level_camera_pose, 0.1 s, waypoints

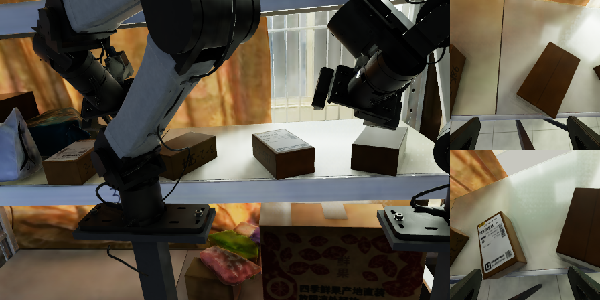R 200 161 575, -10 57 81, 93 35 -13, 92. L -198 163 629, 18 72 67, 98 -14 -11, 92. Camera 296, -3 35 94, 100 8 0
R550540394490557581593535487092 L451541407518572567598486489092

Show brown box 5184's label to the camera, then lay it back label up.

R550540394489557581593535488092 L459542411538564567588497453092
